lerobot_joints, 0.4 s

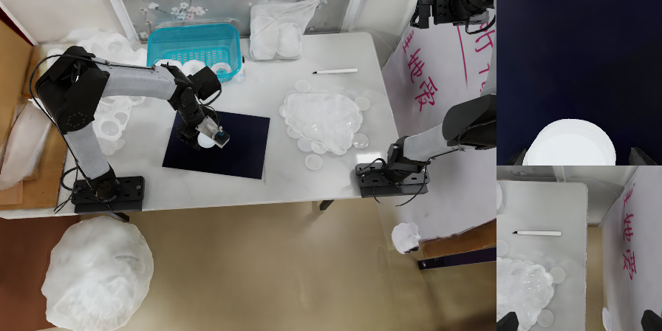R joints -12 75 97 -85 -7 -13, 268 -442 319, 47 2 -88, 3 -100 0, 95. L joints -54 104 59 -41 14 78, 151 129 17, -17 -19 -97, -74 67 0, 78. Camera -286 13 872, 37 -1 -93, -6 -100 -1
{"right_j1.pos": -12.2, "right_j2.pos": 75.4, "right_j3.pos": 97.1, "right_j4.pos": -84.6, "right_j5.pos": -6.7, "right_j6.pos": -12.5, "right_grip.pos": 100, "left_j1.pos": -54.0, "left_j2.pos": 104.4, "left_j3.pos": 58.7, "left_j4.pos": -41.3, "left_j5.pos": 14.3, "left_j6.pos": 77.7, "left_grip.pos": 83}

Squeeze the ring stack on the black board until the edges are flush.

{"right_j1.pos": -12.2, "right_j2.pos": 75.4, "right_j3.pos": 97.1, "right_j4.pos": -84.6, "right_j5.pos": -6.7, "right_j6.pos": -12.5, "right_grip.pos": 100, "left_j1.pos": -54.0, "left_j2.pos": 103.4, "left_j3.pos": 58.6, "left_j4.pos": -41.1, "left_j5.pos": 16.5, "left_j6.pos": 79.1, "left_grip.pos": 83}
